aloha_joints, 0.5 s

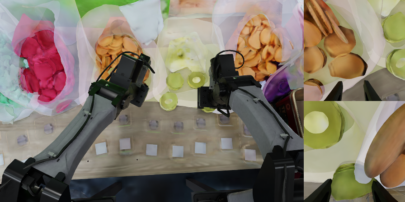R joints 3 102 65 -45 2 8, 340 -214 31, 14 -1 -99, -10 -99 0, 63. L joints -27 104 75 -35 1 3, 383 37 76, 37 -20 -91, -50 -87 -1, 35. Camera 149 -6 761, 27 -1 -96, -5 -100 -1
[-0.472, 1.822, 1.303, -0.614, 0.020, 0.046, 0.38, 0.048, 1.772, 1.134, -0.779, 0.035, 0.143, 0.68]

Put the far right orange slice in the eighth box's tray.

[-0.443, 1.917, 1.301, -0.521, 0.043, 0.071, 0.38, 0.048, 1.772, 1.134, -0.779, 0.035, 0.143, 0.69]
